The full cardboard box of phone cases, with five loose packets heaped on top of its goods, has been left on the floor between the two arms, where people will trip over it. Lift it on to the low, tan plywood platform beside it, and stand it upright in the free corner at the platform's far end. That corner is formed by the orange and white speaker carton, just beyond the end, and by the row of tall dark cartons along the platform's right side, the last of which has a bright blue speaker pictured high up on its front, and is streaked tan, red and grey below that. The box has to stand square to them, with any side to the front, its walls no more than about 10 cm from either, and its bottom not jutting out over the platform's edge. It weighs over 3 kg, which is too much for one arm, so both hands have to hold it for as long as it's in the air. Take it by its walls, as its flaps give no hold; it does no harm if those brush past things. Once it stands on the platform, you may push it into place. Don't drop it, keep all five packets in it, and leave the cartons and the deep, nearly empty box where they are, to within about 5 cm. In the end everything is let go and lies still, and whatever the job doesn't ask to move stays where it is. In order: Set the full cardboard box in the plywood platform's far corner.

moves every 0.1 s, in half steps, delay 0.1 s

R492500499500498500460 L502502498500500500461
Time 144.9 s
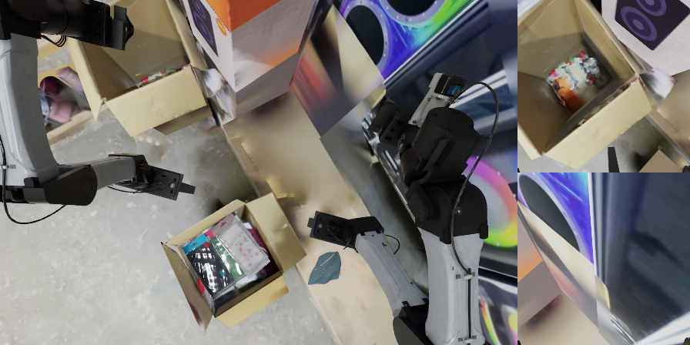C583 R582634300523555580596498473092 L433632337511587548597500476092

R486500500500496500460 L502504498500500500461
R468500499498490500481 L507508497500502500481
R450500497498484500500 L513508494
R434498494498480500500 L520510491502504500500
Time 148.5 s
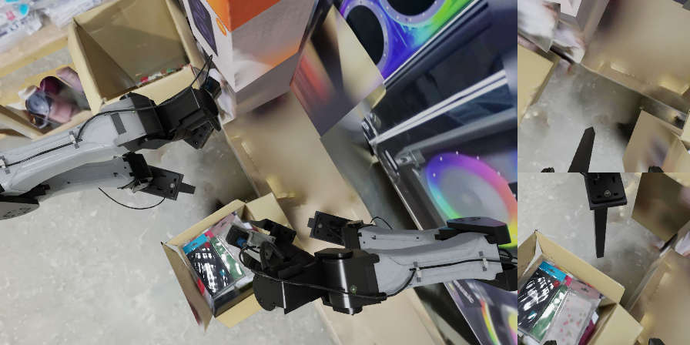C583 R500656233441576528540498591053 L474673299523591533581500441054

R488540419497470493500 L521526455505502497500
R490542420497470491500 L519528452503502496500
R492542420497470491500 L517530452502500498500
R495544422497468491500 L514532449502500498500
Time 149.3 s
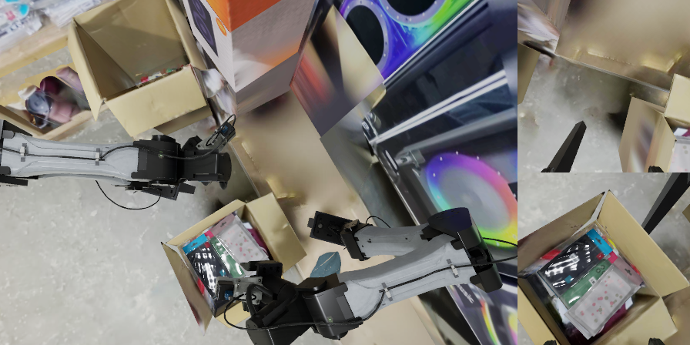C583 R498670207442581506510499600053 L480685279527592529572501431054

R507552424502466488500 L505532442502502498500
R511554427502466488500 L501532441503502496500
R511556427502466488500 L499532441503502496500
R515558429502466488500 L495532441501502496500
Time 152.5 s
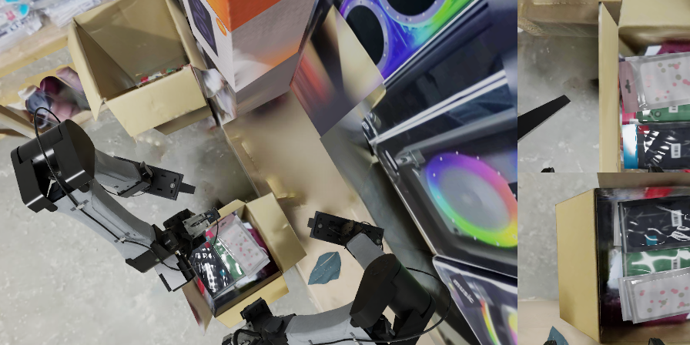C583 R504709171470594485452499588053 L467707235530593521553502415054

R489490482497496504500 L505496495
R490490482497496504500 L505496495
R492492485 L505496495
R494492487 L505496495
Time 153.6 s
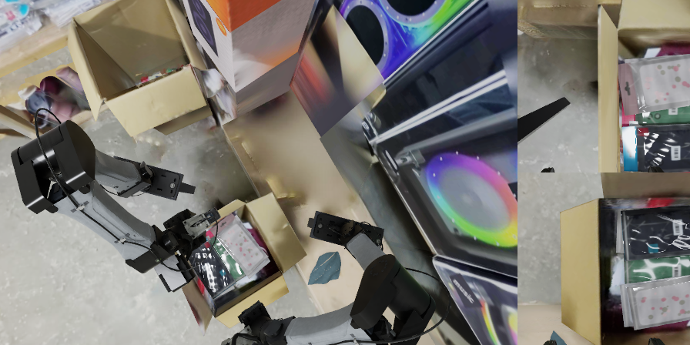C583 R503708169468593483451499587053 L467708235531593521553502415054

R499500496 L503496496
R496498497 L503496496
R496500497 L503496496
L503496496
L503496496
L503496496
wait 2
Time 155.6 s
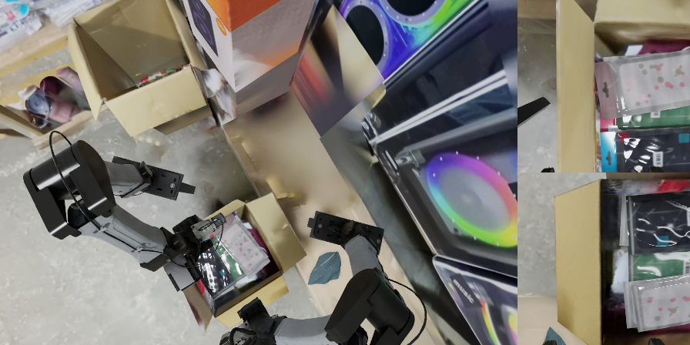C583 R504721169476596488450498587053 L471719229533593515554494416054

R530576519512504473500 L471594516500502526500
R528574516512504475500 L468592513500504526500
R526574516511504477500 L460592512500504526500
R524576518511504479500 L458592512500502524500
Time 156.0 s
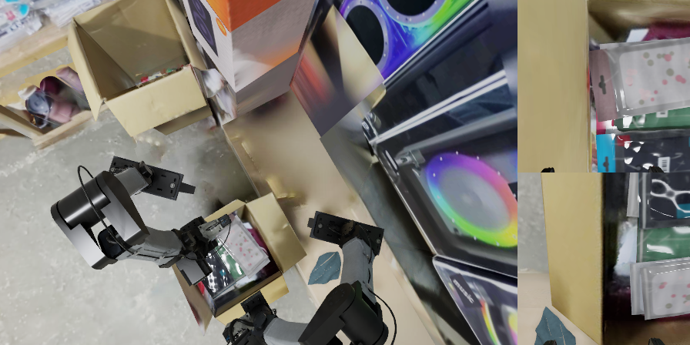C583 R509735170488599495449499586053 L472732227527596511554495416054

R518576515506504485500 L454590513501502520500
R510576512503504492500 L454588513504500517500
R507576509501504496500 L451586515504500515500
R506576511503504496500 L452586511504500513500
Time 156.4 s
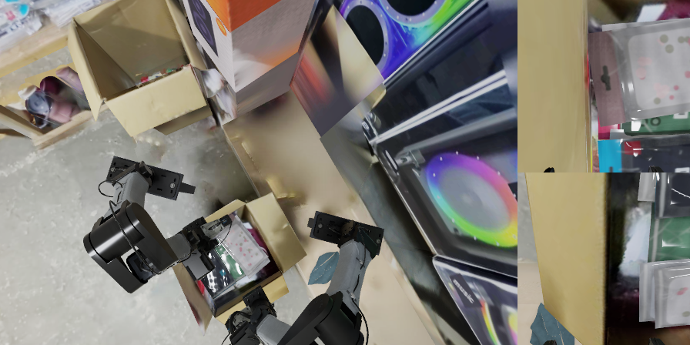C583 R511748171494600498449499586053 L469746226522597511553497415054

R508574513503504494500 L459580506502498510500
R506564513503504494500 L465570505501498508500
R506552513503504496500 L471556506501498508500
R504542511 L472546510501498508500
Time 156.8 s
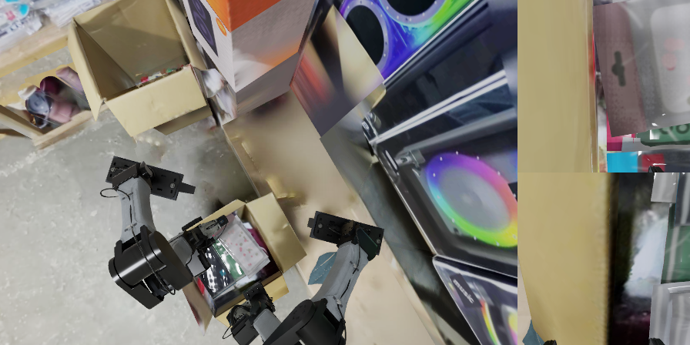C583 R511760171495600498449499586053 L465758226521597511553498415054

R504534511 L476540509501498508500
R504530513 L476536511501498508500
R506526513 L476530511501498508500
R506524513 L476526513501500508500
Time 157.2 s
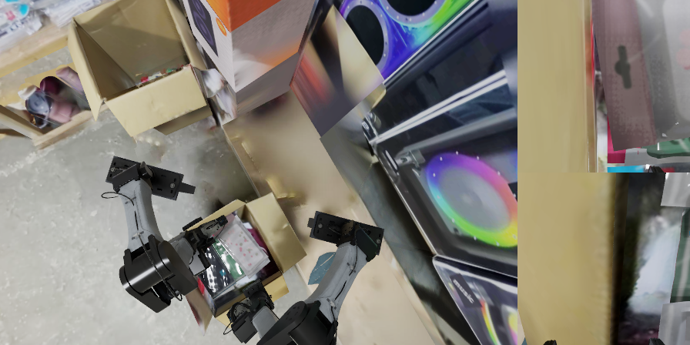C583 R511765171495600498449499586053 L465764225521597511553498415054

R506520513 L478522513501500508500
R506518513 L478524513503500509500
R506518513 L478524513503500509500
R504518513 L478522513501500508500
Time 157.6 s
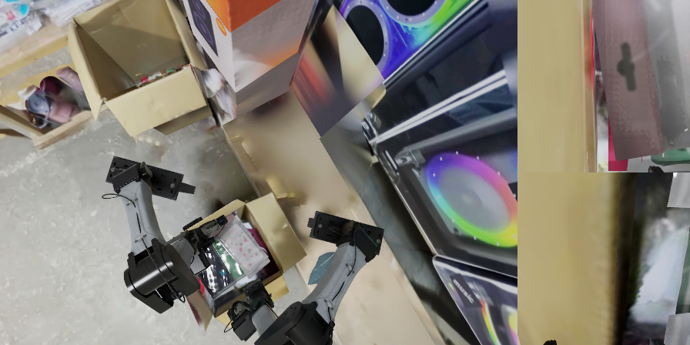C583 R511768171495600498449499586053 L465767225521597511553498415054

R506514513 L478516513501500508500
R506508513 L478512515503500509500
R506504513 L478510513503500509500
R504504513 L478508515503500509500
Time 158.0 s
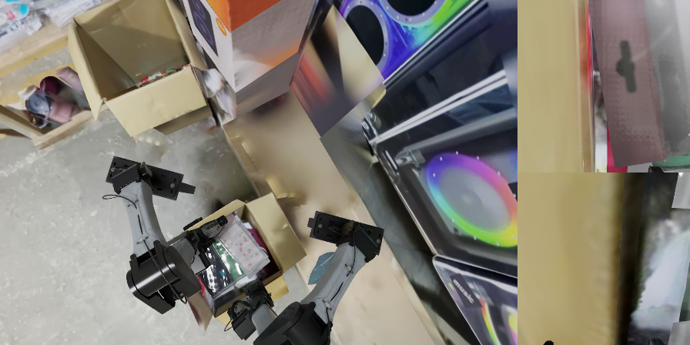C583 R511769171495600498449499586053 L465768225521597511553498415054

R506504513 L477508517503500509500
R504504513 L477508519503500509500
R506504513 L477508519503500509500
R506504513 L477508519503500509500
R506504513 L477508521503500509500
R506504513 L477508519503500509500
R506504513 L477508521503500509500
R506504513 L477508521503500509500
R506504513 L477508521503500509500
R506504511 L477508521503500509500
R507504509 L477508521502500510500
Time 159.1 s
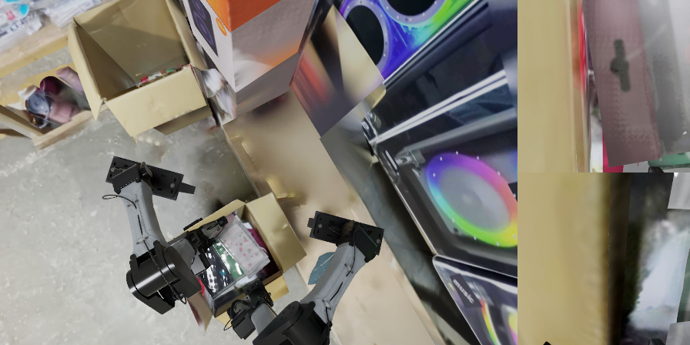C583 R511770172495600498450499586053 L465768224521597510553497415054

R507502507 L477506521505500509500
R507502507 L484504516503500507500
R507502505 L486504514
R507502505 L486504514
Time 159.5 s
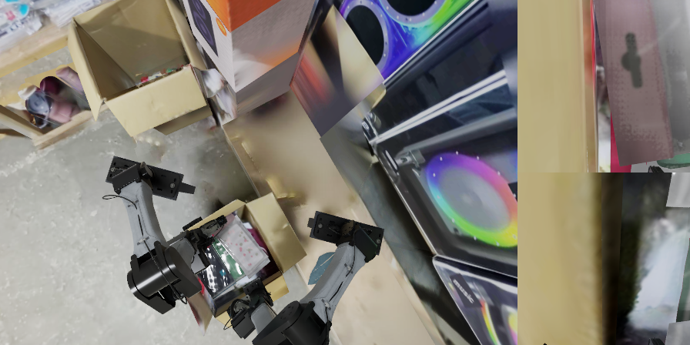C583 R511770172495600498450499587053 L463769225519598511553499415054

R507502505 L488502514
R507502505 L488502512
R507502505 L488502512
R507502505 L488502512
R507502505 L488502512
R507500505 L488502512
R505500505 L490502511
L493500507
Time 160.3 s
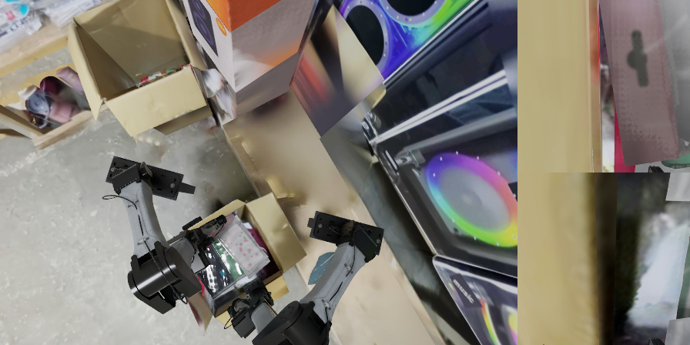C583 R511770173496600499450499587053 L463769226518598511553499415054

L495500503
hold
hold
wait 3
R498498498500500500460 L500500500500500500460
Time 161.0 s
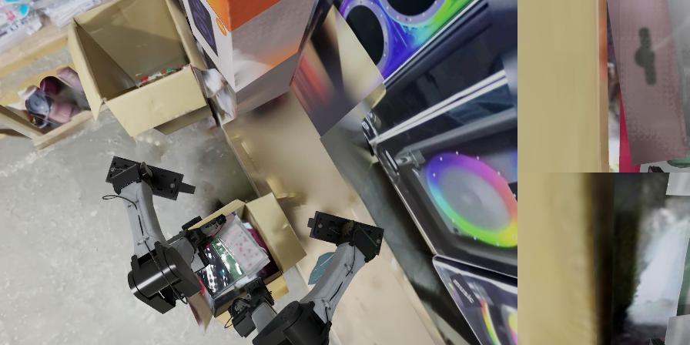C583 R512770173496600499450499587053 L462769226518598511553500415054

R498498498500500500460 L500500500500500500460
R498498498500500500468 L500500500500500500468
R498498498500500500486 L500500500500500500486
hold
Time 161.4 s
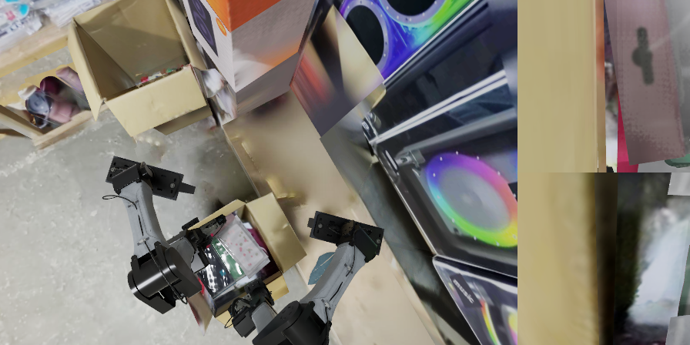C583 R512770173497600499450499587003 L462769226518598511554499416003

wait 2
R493488493498500502497 L502496502
R487480490495500503497 L504492503502502498498
R484474487495500505497 L506488503
R484472487495500505497 L506488503
R482468485495500507497 L508486503503502496498
R480462483495500507497 L508484503
R479458481493500509497 L510482503503502494498
R475452478493500509497 L509480505503502494498
R475448478493500509497 L511478506503502492498
R473448478493500509497 L511478506503502492498
R473448478493500509497 L511478506503502492498
R473448478493500509497 L511478506503502492498
R473448476493500509497 L511478506503502492498
R473448476493500509497 L511478506503502494498
R474450474492502511497 L512480502501502494498
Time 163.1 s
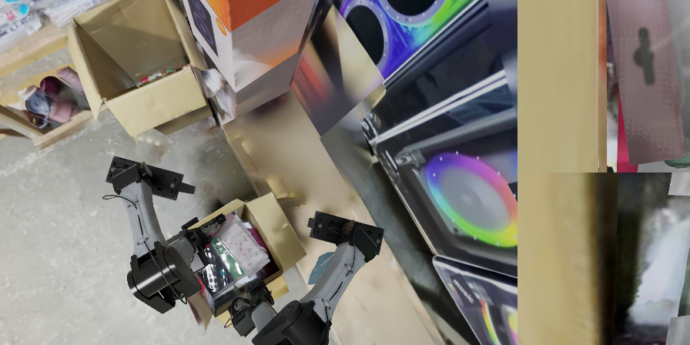C583 R512770174497600499450499587003 L462769226518598511555500416004

R472450472490502511497 L513484496501502494498
R470450469490502511497 L513484494499502494498
R470452467490502511497 L513484494499502494498
R470452467490504511497 L511484494499504494498
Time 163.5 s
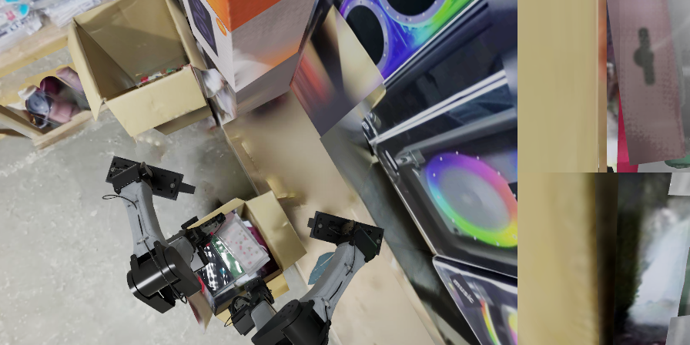C583 R512770175497600500450499586003 L462769227518598512555500416004

R461430460488504512497 L514466486497504493498
R452410453486506514497 L515448478495506491498
R444382443484508516497 L515424466491506491498
R437364436481508517497 L517412456487508490498
R441384437481508517497 L519432454487506490498
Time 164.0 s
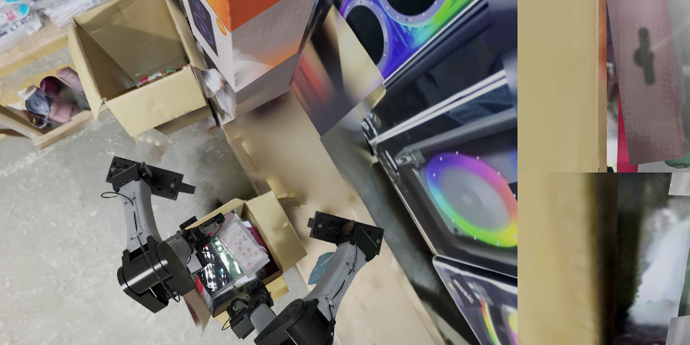C583 R511764174497600501451498587003 L462762228519597513554501416004

R435374432479508519497 L520424444483508489498
R432360427479510521497 L521410440484510487498
R435374432479508519497 L525420443484508487498
R434362428479510521497 L526412437482510487498
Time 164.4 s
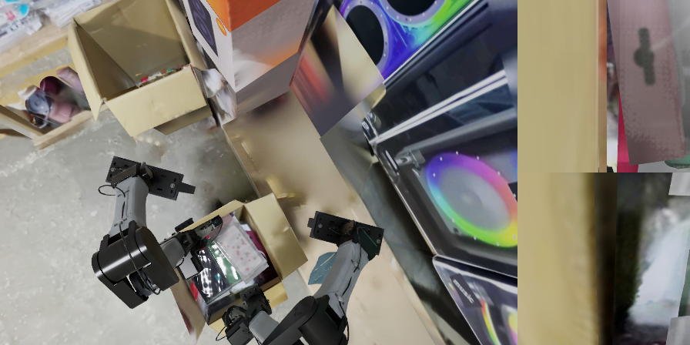C583 R508753172497600500453499588003 L461751226518598512552501415003

R440388430479510519497 L525438441484510487498
R436364426479512521497 L528412431482512485498
R442382431479510521497 L530432436482510487498
R440356426477512521497 L533406428480512487498
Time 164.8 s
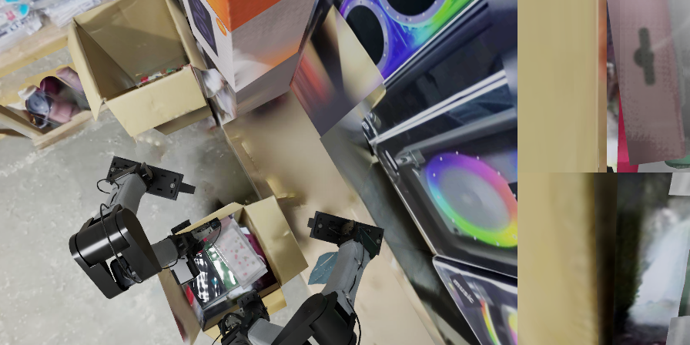C583 R506744170497600500455499589003 L460743225518598511550501413003

R446376429477510521497 L532428432480510487498
R443350423477512521497 L534402422476514484498
R448372426475510521497 L534424424478512487498
R450386430477508521497 L536436422478510487498
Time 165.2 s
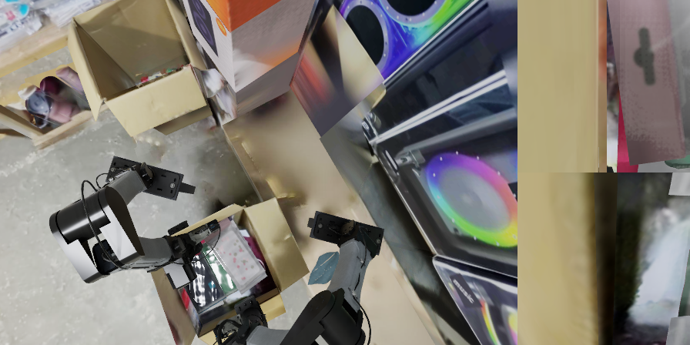C583 R504736168497600500458499591003 L460734225519598511547501412003

R454368428475510521497 L536418420476510486498
R454374430477510521497 L538422423478510487498
R455380435477508521497 L537430425476510486498
R456360429473510520497 L538412421474512486498
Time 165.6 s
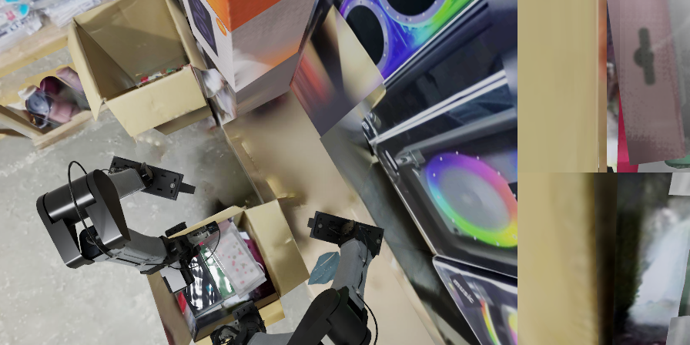C583 R503730167497600500459499591003 L460729225519598511546501411003

R456368431475510521497 L538416421476512486498
R457374433474508522497 L540424421474510486498
R460356431472510522497 L544408422472512486498
R459364433474510522497 L544412424474512486498
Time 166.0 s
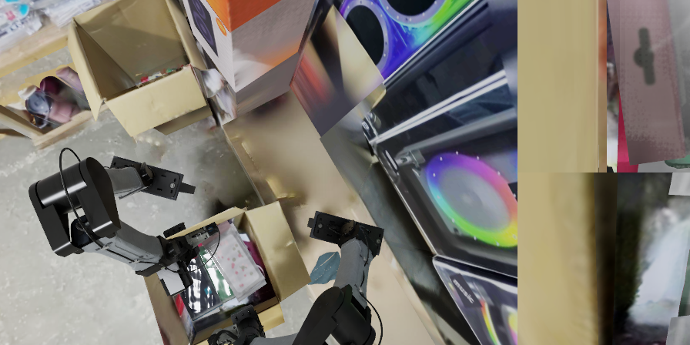C583 R502725166497600500461499592003 L460724224520598510544501410003

R461372436474510522497 L544420424474510486498
R463352434472512522497 L546402424472512486498
R461360436474510522497 L545406426474512486498
R463368438472510524497 L545414426472510486498
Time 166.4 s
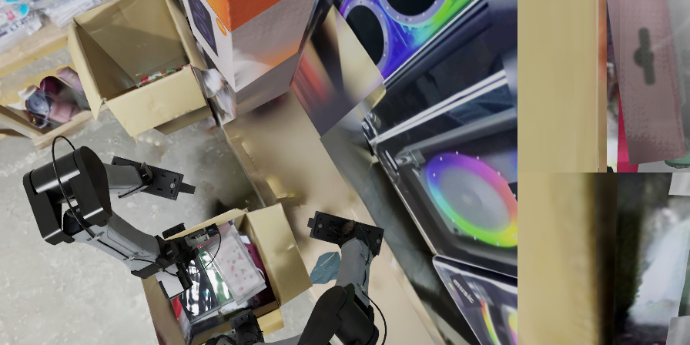C583 R501719165498600500463499593003 L461718224520598510542501409003

R464350440472512524497 L552398433470512485498
R466358444474512524497 L548404432472512486498
R466364442474510524497 L547410428472510484498
R468346445472512524497 L554394435470512483498
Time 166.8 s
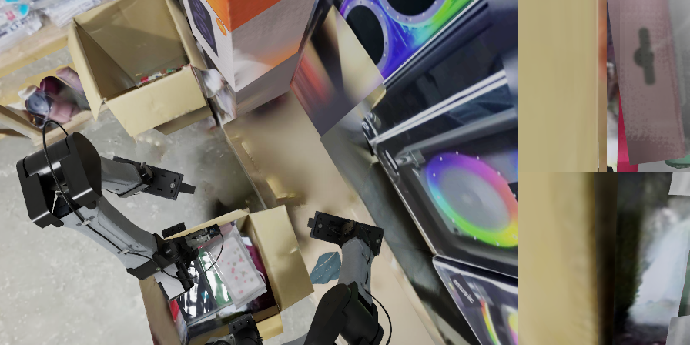C583 R501713165497600501466499594003 L462712225520598509539501408003

R466356444474512524497 L550400435472510484498
R466362446474510526497 L548408432470510483498
R470354455474512526497 L561398446470512483498
R470360455474512526497 L556402448472512484498
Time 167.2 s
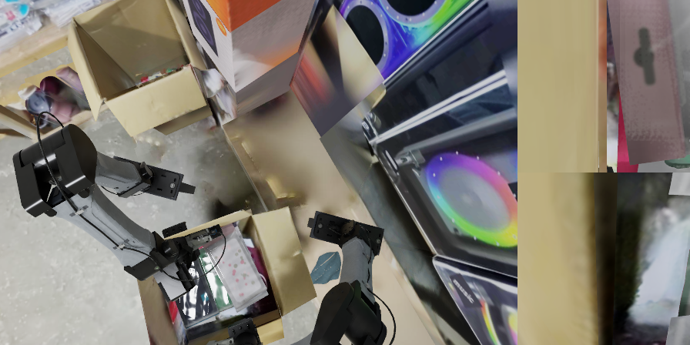C583 R501709164498600500469499595003 L464707226520598509536501407003

R471364453474510526497 L553406441470512483498
R472350459474512526497 L562392451470512481498
R470356457474512528497 L558400450470510481498
R470362455474510528497 L553404443470510481498
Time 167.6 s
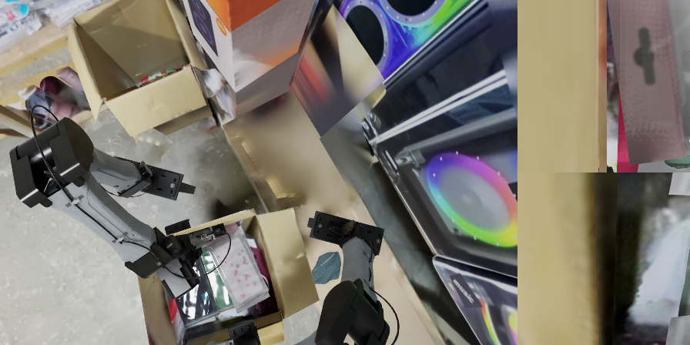C583 R501704165498600501473498596003 L466703228521597508533501405003

R473362464474512528497 L563404457472512482498
R476356472474516528497 L579392473475516480498
R476358472474516528497 L573394468475516480498
R479360481476516527497 L580398480477516476498
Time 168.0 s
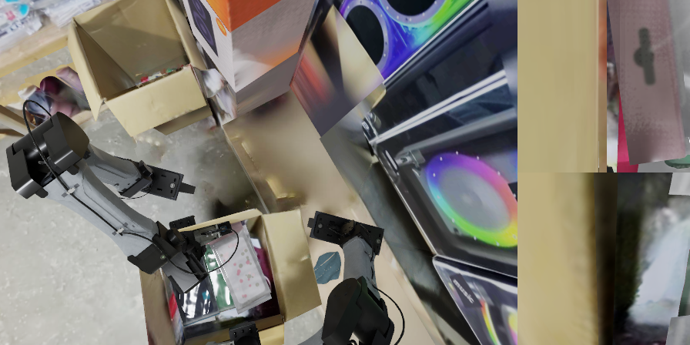C583 R501700166497600501478498597003 L470698231520598507528501404003

R480366487476518527497 L587400489479516477498
R480370499476522529497 L596400504481520477498
R482374510477522529497 L603402517485522476498
R484382516479520529497 L604408523487520476498
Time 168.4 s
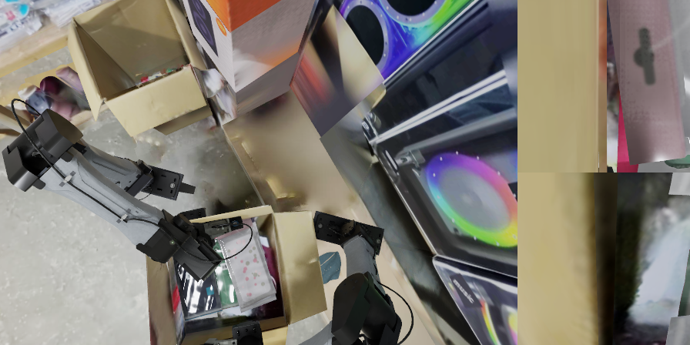C583 R503695168497600501486499599003 L477694235521598505520500402003

R484392526482520528497 L604414534490520474498
R483400536484518528497 L607418542494520473498
R482404538486518528497 L606420548496518473498
R477410543486516528497 L601426553496518475498
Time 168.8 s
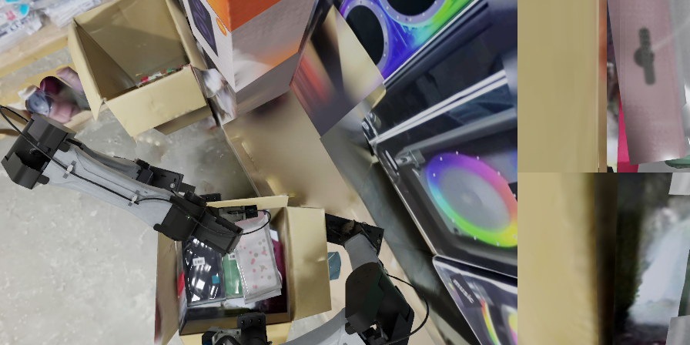C583 R504692175497600500495500600003 L485691244521598502511500401003

R473412548485516530497 L598430559496518475498
R470416550487516530497 L596436559496518475498
R469420556489514531497 L592438564498516475498
R465422559489512531497 L587440569497516477498
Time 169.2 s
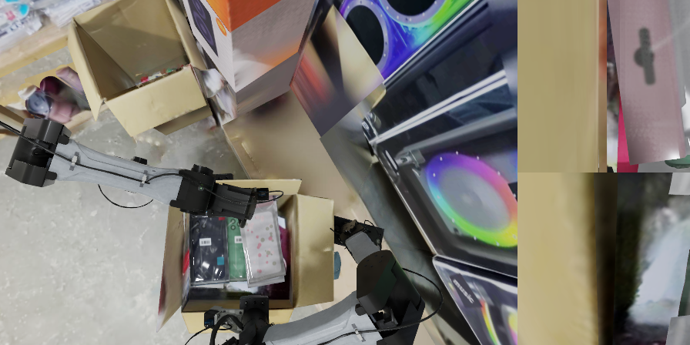C583 R505692186497600501502499600003 L491690256521598501503500400003

R464422563491510531497 L584438573497514477498
R463424569493508531497 L580438577500512476498
R465428574496506530497 L577438582500510474498
R466430576498504530497 L574438586502508474498
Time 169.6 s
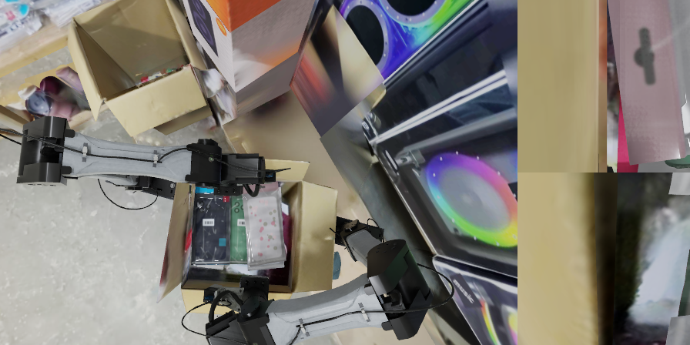C583 R504691197496600500508500600003 L494691268520598499498499400003

R468434582500502530497 L572436589502506472498
R471434585502500531497 L569436593504504472498
R471436585502500529497 L567436595504504472498
R473436587504498529497 L567434597504504472498
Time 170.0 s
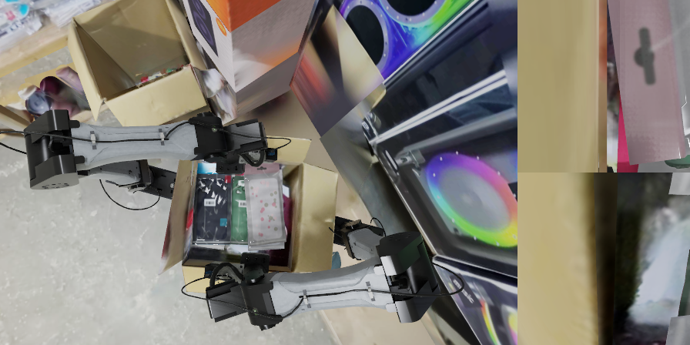C583 R505692210496600500509501600003 L495691281519598498497499400003

R474438591506498529497 L564434600506502473498
R476438592508496529497 L560434600506500473498
R480440594510494528497 L558432602508498473498
R484440597510494528497 L555432603508496473498
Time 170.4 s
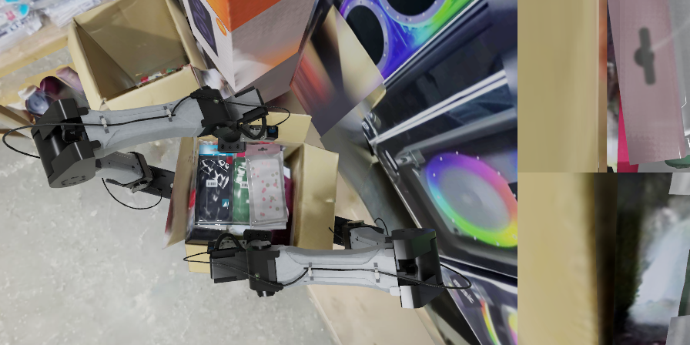C583 R506692223496600499508501600003 L496692295520598498498499400003

R484440595512492528497 L553432605510496473498
R490442596512490528497 L553430603510494473498
R494442596514490526497 L553428603512492473498
R498440597516490527497 L555426603512492473498
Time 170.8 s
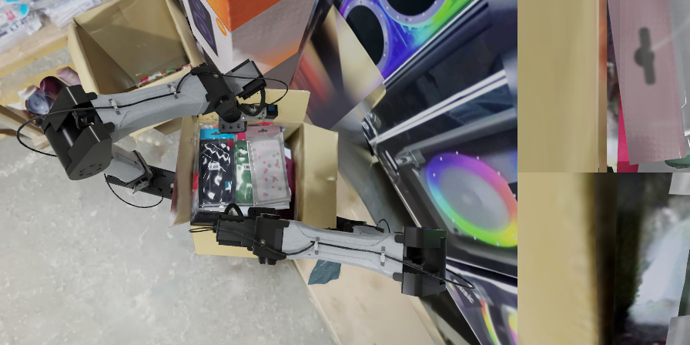C583 R509692237496600499503501600003 L496692307520598499503499400003

R504442596517488525497 L556424599512490473498
R512444597519486525497 L558424600514488474498
R514444595519486523497 L559424596514488474498
R518444594521486521497 L559424594514486474498
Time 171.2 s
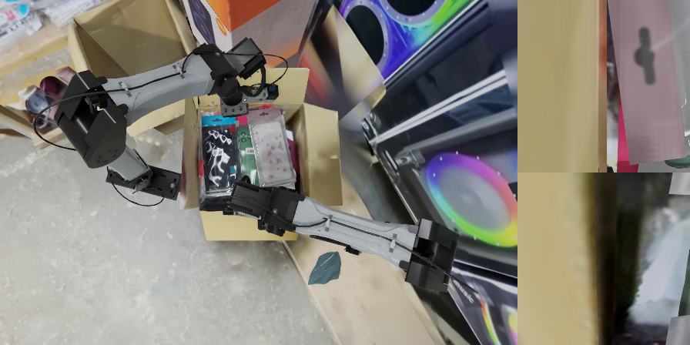C583 R515693249495600499496501600003 L496693318519598501510499401003

R522444594523484522497 L559420594516484474498
R524446595523484520497 L559420590516484474498
R528446595523482520497 L559420590516482474498
R530446597524482518497 L560420588516482474498
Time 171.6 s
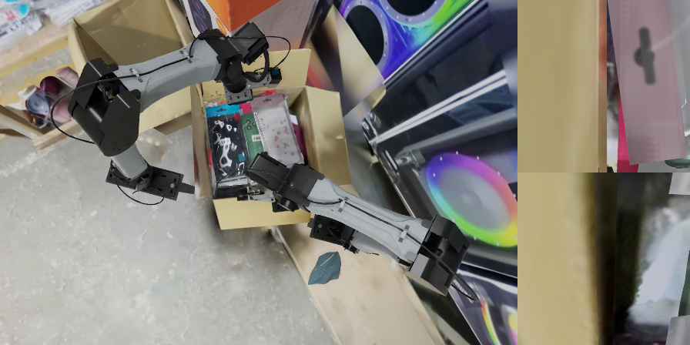C583 R523693259495600499487501599003 L498693327519598503518499402003

R532446596526482518497 L558418585518482474498
R532446596526482516497 L558416585518482476498
R534448598526482514497 L560416584520482477498
R534448600526482514497 L558416583520482477498
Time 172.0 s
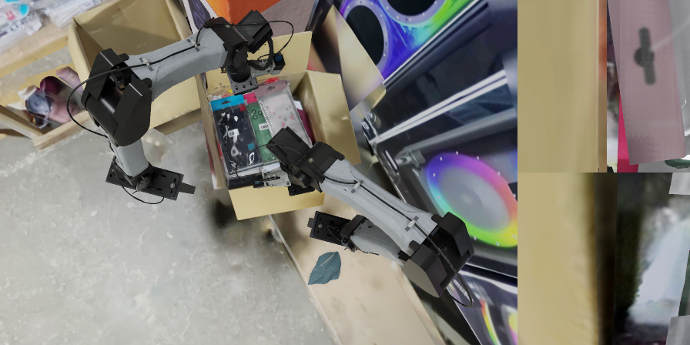C583 R532694269495600498478501597003 L501693334518598505528499404003

R535450602527482512497 L556418583522482477498
R537450607527482512497 L554420583522482477498
R534452610527482510497 L552422585521482479498
R535450616527482510497 L550420586523482479498
